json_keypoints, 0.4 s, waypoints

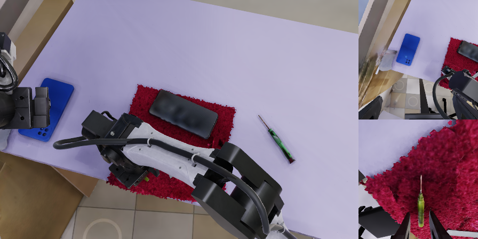R 224 90 20, -1 -1 -100, 72 -70 0, 23. L 280 274 300, 46 -1 -89, -1 -100 0, 92. Camera -6 2 946, 36 -1 -93, -2 -100 0
{"right": {"points": [225.0, 91.2, 139.9, 208.0, 104.7, 19.9, 239.1, 74.4, 20.0]}, "left": {"points": [224.2, 274.9, 406.4, 278.9, 218.2, 300.0, 280.3, 330.0, 299.9]}}

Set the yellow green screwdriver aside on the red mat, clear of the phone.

{"right": {"points": [224.4, 89.1, 139.3, 209.5, 100.1, 19.2, 236.6, 73.6, 19.4]}, "left": {"points": [224.3, 274.9, 406.5, 279.0, 218.2, 300.1, 280.4, 330.0, 300.0]}}
